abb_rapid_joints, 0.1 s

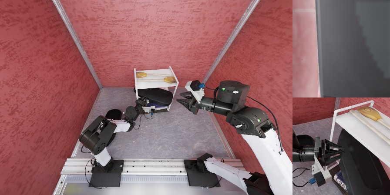R joints 24 64 90 -50 -25 -22, 247 -113 440, 59 72 -36, 80 -56 20, 33. L joints -32 101 40 71 -1 92, 410 57 247, 85 -50 18, 17 -6 -98, 24. Camera -52 59 797, 64 -1 -77, 0 -100 1
T_ROB_R: MoveAbsJ [24.2,63.8,90.2,-49.8,-25.2,-22.0], vmax, fine, tool0;
T_ROB_R: g_MoveTo 32.8;
T_ROB_L: MoveAbsJ [-31.7,100.7,39.7,71.4,-0.9,91.7], vmax, fine, tool0;
T_ROB_L: g_MoveTo 24.3;

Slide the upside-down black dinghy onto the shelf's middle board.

T_ROB_R: g_MoveTo 34.0;
T_ROB_L: MoveAbsJ [-37.3,106.2,45.5,70.8,-21.8,96.8], vmax, fine, tool0;
T_ROB_L: g_MoveTo 0.0;
